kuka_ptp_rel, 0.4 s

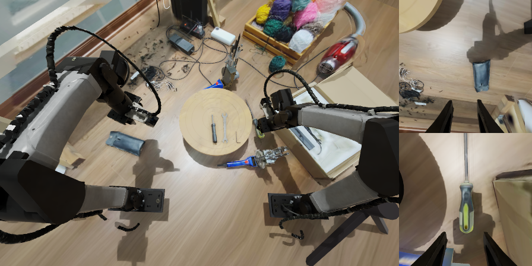R joints 13 109 55 -24 0 -3, 335 -231 90, 18 5 -98, 27 -96 0, 52. L joints -1 94 79 -75 0 112, 289 307 258, -1 1 -100, -92 39 1, 35. Camera 77 57 762, 31 3 -95, 3 -100 -2

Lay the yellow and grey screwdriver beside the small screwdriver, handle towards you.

R: PTP_REL {A1 -0.03, A2 0.10, A3 0.04, A4 -0.07, A5 -0.14, A6 0.15}
L: GRIP(36.0)
